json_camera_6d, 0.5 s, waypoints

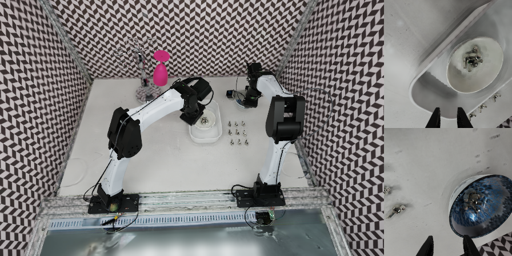R 281 -125 1017, 4 28 96, 18 -95 27, 34. L 14 -38 911, 16 33 93, 60 -78 17, 19. Camera 891, 1 -53 -85
{"right": {"position": [0.281, -0.125, 1.017], "rotation": [-0.983, -0.163, 0.090, 0.182, -0.945, 0.270], "gripper": 0.034}, "left": {"position": [0.014, -0.038, 0.911], "rotation": [-0.781, -0.532, 0.328, 0.603, -0.779, 0.174], "gripper": 0.019}}

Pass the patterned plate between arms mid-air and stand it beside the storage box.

{"right": {"position": [0.282, -0.119, 1.047], "rotation": [-0.982, -0.163, 0.090, 0.182, -0.945, 0.272], "gripper": 0.034}, "left": {"position": [0.014, -0.038, 0.911], "rotation": [-0.781, -0.532, 0.328, 0.603, -0.779, 0.173], "gripper": 0.019}}
